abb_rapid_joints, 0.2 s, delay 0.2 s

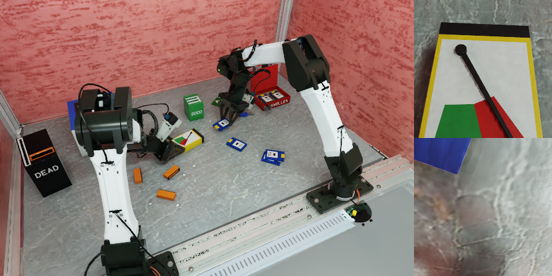R joints 14 131 106 -64 -19 88, 419 -149 33, -7 32 -95, -96 -26 -2, 41. L joints -17 117 57 9 45 42, 380 66 20, 21 -81 -55, -97 -25 0, 60. Camera -322 261 701, 68 -30 -67, -41 -91 -1
T_ROB_R: MoveAbsJ [13.6,131.4,106.1,-64.1,-19.0,88.2], vmax, fine, tool0;
T_ROB_R: g_MoveTo 41.4;
T_ROB_L: MoveAbsJ [-16.6,117.1,56.8,8.7,45.4,42.5], vmax, fine, tool0;
T_ROB_L: g_MoveTo 59.9;

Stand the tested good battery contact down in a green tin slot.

T_ROB_R: MoveAbsJ [19.2,124.8,104.1,-57.4,-6.5,71.8], vmax, fine, tool0;
T_ROB_R: g_MoveTo 35.1;
T_ROB_L: g_MoveTo 50.6;
